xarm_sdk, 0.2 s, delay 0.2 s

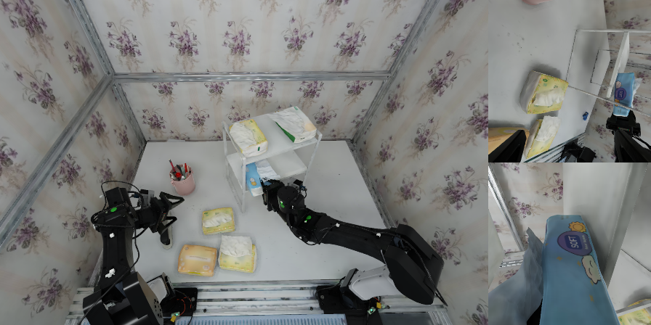R 336 -29 200, 87 41 -26, -24 -10 -96, 34. L 249 280 171, 54 -64 -55, 37 -41 83, 86. Camera -126 58 874, 64 -2 -77, -2 -100 1
right.set_servo_cartesian([336.5, -28.6, 200.0, -105.2, 0.6, -65.1])
right.set_gripper_position(309)
left.set_servo_cartesian([249.2, 279.8, 170.6, 123.7, 0.8, 40.6])
left.set_gripper_position(780)

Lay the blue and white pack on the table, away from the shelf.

right.set_servo_cartesian([335.2, -30.0, 198.6, -108.0, -0.5, -65.1])
right.set_gripper_position(186)
left.set_servo_cartesian([249.3, 279.8, 170.8, 123.6, 0.8, 40.6])
left.set_gripper_position(783)
